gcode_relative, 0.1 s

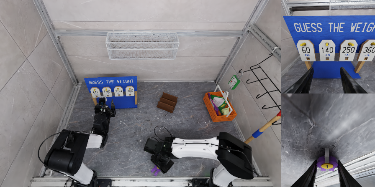R 95 -44 18, -8 8 -99, -72 -70 0, 45. L 410 259 177, 100 5 -4, 5 -100 -1, 62. Camera -121 65 891, 64 -1 -77, -1 -100 1

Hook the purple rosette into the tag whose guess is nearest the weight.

T1 G91 G1 X0.3 Y-0.1 Z7.7 A0.2 B-0.1 C0.0 S0.0
T2 G91 G1 X0.0 Y0.0 Z0.0 A0.0 B0.0 C0.0 S61.0
